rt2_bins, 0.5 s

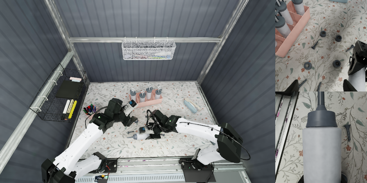R 156 12 108, -7 60 -80, 98 18 5, 43. L 238 96 235, 42 -63 -65, -81 -58 4, 61. Camera -127 74 900, 64 -1 -77, -2 -100 0

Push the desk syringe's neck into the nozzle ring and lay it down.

0 106 168 112 110 137 107 180 134 152 121 154 150 154 87
